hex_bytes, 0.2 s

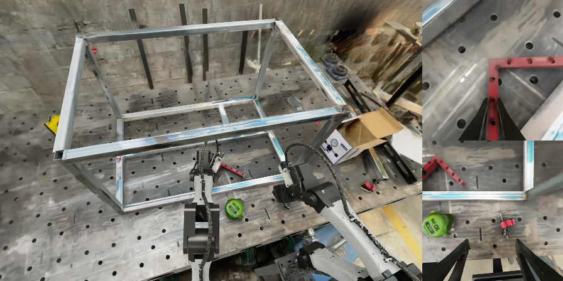R 315 808 306, -9 91 40, 98 0 22, 73. L 44 926 431, 29 84 45, 85 0 -53, 16. Camera 954, 3 83 55, 100 -3 0

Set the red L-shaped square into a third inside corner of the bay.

80080080080080080035781E7FD7FE808813808FFF
